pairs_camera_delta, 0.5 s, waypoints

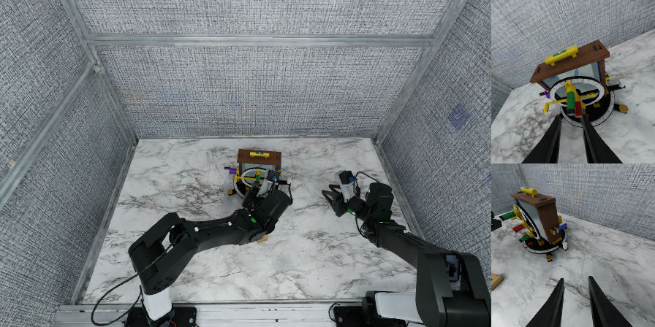R 285 92 887, -53 -37 76, 82 -44 36, 33. L 42 79 872, -6 -50 86, 93 29 23, 31. Camera 885, 0 -63 -78

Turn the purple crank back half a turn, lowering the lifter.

R: position x=+0 y=-1 z=+0 rotation rx=-0.5 ry=-0.1 rz=-0.1 grip=+1 | L: position x=-33 y=+11 z=-35 rotation rx=-13.7 ry=+12.2 rz=-14.6 grip=+1
